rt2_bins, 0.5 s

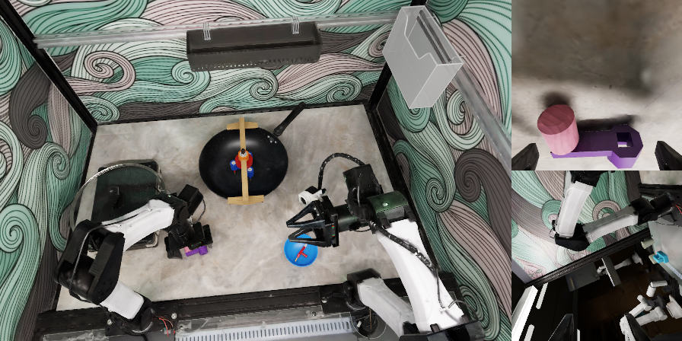R 108 -117 329, -13 99 -8, -41 -13 -90, 39. L 182 158 27, -20 -12 -97, 24 -97 7, 91. Camera -116 -31 968, 52 -2 -86, -9 -100 -3

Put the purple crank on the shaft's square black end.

0 128 128 128 128 128 128 150 127 128 127 129 128 128 1
